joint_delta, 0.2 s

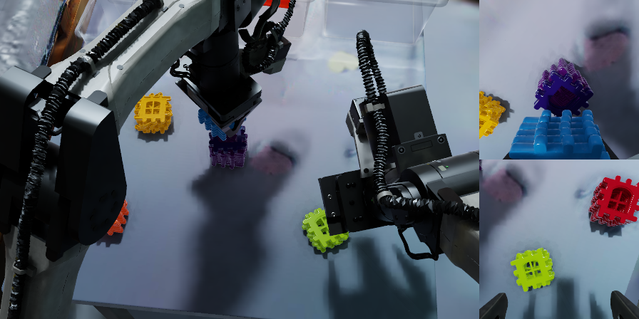R joints 15 69 43 -40 2 3, 264 -163 106, 41 8 -91, 20 -98 0, 85. L joints -28 130 120 -81 0 22, 389 22 105, -1 1 -100, -76 -65 0, 50. Camera -31 -20 733, 49 2 -87, 0 -100 -2

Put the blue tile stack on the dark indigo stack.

R500500500500500500501 L501501499495501502458
